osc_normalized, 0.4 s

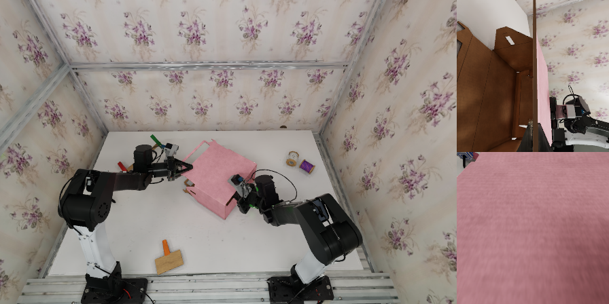R 322 -85 73, 50 71 -50, 82 -57 1, 0. L 412 86 135, 23 -95 -20, -17 -24 96, 3. Camera -141 -57 885, 65 -1 -76, -1 -100 1

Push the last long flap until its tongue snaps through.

[-0.002, 0.002, -0.006, -0.005, -0.004, -0.002, 1.00, 0.002, -0.001, 0.004, -0.007, -0.006, 0.000, 1.00]
